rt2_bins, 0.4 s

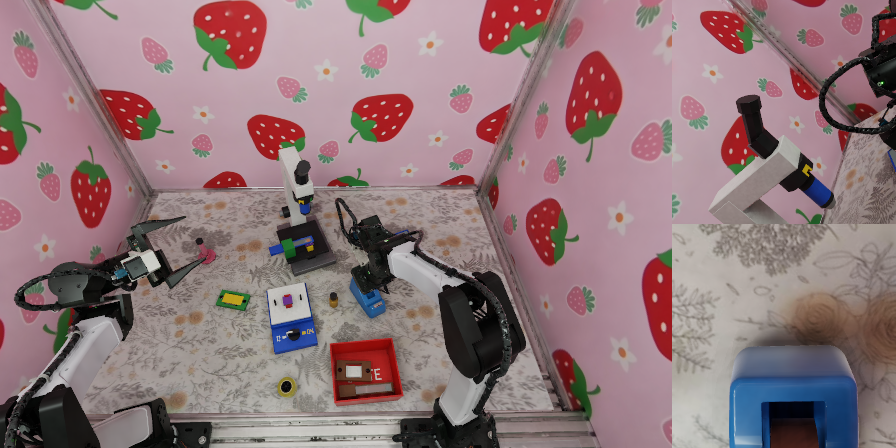R 343 -151 71, 28 14 -95, 45 -89 0, 38. L 277 209 342, 42 -90 13, -59 -37 -72, 84. Camera -141 -67 884, 64 -1 -77, -2 -100 -1

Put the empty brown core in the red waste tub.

0 128 128 128 128 128 128 152 128 128 128 128 128 128 28
